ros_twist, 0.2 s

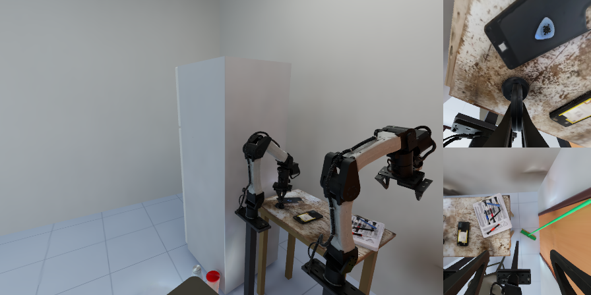R 277 -276 305, 46 1 -89, -2 -100 -2, 94. L 223 242 51, -2 1 -100, 55 -83 -3, 11. Camera -649 -558 648, 49 84 -24, 86 -51 0

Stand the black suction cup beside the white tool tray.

right_twist: {linear: {x: 0.000, y: 0.000, z: 0.000}, angular: {x: 0.00, y: 0.00, z: 0.00}}
right_gripper: {position: 0.094}
left_twist: {linear: {x: 0.016, y: -0.001, z: 0.069}, angular: {x: 0.03, y: -0.35, z: 0.00}}
left_gripper: {position: 0.006}
